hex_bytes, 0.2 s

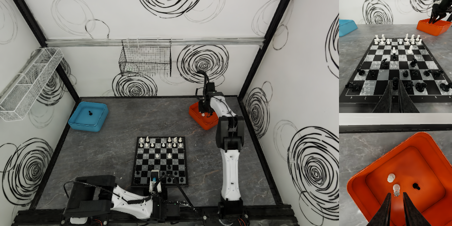R 222 834 718, -1 90 44, 100 0 1, 23. L -58 837 289, -1 39 92, 100 0 1, 12. Camera 896, 0 77 64, 100 0 0

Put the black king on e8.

8008007FF800800800BF480880D7FC800800800E96
